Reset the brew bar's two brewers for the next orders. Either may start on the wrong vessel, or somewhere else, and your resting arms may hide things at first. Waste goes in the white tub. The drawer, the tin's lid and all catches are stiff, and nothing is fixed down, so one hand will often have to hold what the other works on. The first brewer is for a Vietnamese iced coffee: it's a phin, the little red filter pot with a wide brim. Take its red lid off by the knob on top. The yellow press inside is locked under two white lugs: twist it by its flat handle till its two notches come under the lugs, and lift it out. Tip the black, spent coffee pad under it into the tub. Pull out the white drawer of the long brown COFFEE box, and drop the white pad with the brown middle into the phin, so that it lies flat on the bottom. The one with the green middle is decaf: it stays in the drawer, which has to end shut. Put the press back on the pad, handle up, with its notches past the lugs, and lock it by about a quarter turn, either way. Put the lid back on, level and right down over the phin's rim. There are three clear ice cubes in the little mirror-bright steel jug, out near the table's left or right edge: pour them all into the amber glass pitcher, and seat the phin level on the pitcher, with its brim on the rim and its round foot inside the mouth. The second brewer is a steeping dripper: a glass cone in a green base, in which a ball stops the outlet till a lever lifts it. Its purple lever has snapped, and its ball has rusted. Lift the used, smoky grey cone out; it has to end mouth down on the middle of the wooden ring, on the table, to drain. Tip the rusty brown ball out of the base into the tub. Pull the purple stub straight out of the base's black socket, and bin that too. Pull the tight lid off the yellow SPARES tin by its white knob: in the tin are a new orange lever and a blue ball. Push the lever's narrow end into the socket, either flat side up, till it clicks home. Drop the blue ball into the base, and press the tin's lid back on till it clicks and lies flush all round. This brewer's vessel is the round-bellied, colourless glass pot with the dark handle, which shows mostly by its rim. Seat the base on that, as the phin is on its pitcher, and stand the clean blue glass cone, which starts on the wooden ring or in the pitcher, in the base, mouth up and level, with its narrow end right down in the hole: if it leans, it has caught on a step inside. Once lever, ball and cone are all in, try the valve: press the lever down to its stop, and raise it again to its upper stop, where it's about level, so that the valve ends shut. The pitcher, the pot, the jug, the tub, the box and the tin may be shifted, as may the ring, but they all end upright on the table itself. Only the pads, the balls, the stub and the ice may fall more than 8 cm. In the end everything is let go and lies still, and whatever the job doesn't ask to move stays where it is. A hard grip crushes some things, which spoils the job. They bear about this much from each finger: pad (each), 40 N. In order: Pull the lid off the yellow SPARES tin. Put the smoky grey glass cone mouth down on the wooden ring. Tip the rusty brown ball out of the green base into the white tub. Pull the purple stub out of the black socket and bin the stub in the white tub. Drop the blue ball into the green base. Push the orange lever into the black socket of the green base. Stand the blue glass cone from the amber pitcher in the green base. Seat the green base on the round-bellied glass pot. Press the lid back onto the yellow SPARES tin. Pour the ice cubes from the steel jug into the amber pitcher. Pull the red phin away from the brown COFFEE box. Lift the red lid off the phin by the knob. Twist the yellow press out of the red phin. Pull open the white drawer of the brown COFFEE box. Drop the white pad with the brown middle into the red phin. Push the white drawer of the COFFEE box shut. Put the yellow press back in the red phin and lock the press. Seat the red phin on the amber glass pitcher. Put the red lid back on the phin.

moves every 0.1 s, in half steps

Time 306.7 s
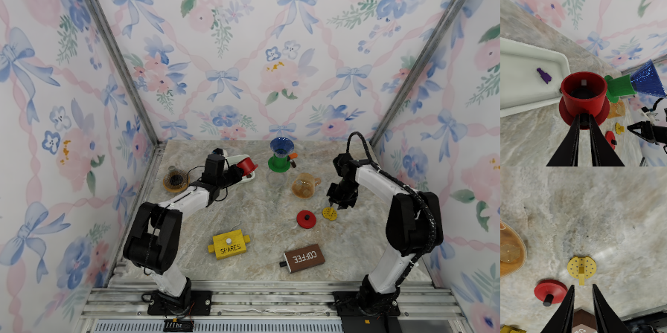C551 R590705363500600501587501450025 L495684391550550570574433495013

L496508499
L496506499
L496506499
L496506499
L498506498
L498506498
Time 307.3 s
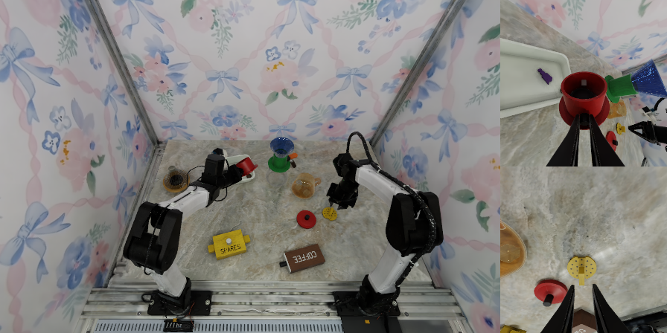C551 R590705363500600501587501450025 L495684392550550571574433495013

L500506498
L500506498
L500506498
L499506496
L499506496
L496502501487502490490
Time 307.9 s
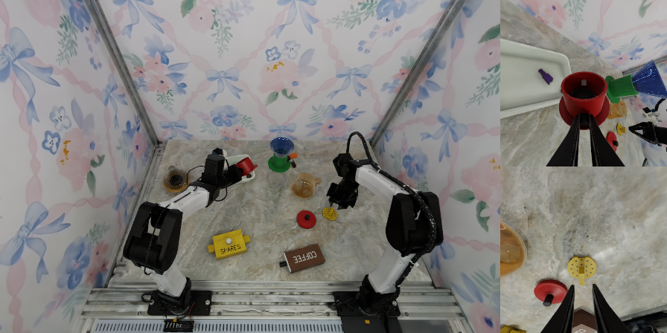C551 R590705363500600501587501450025 L494684392550551571574433495013

L491502505477502479490
L487498512468502468490
L492484515465502462490
L500474514464504458490
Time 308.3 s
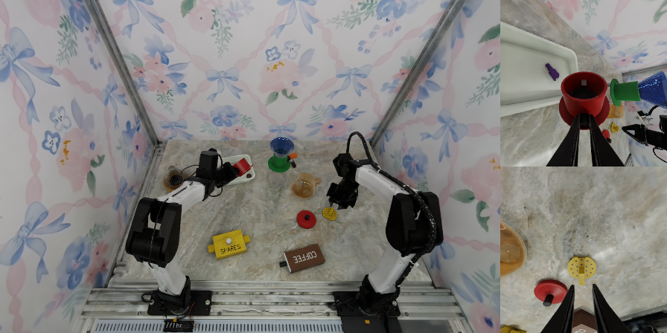C551 R590705363500600501587501450025 L490686394553554565567426507013

L503474510464508456490
L503484506460508455490
L501492504458508455490
L500496502458508453490
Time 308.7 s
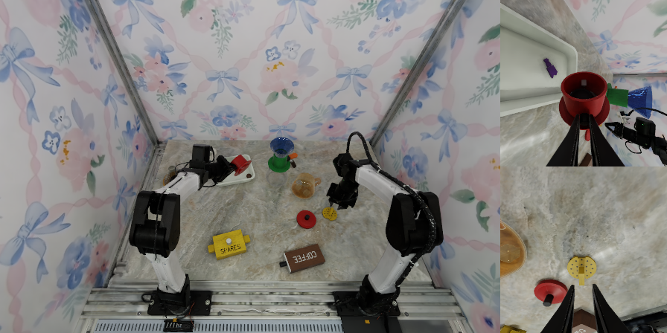C551 R590705363500600501587501450025 L487686398563554556552417521013

L501494504458508453490
L501492504460508453490
L501490504460508453490
L502488500460510453490
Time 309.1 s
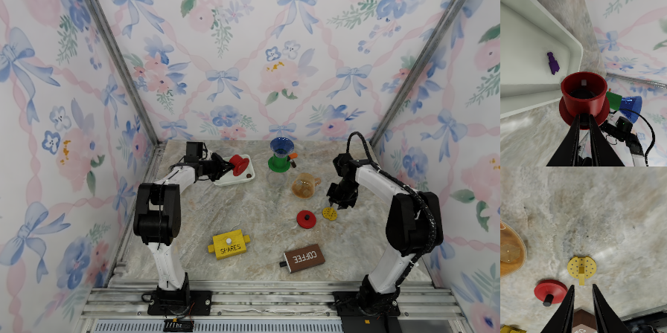C551 R590705363500600501587501450025 L484688401572550547536414536013

L502488500457510451490
L502488500457510451490
L502490498455510451490
L501490496458510453490
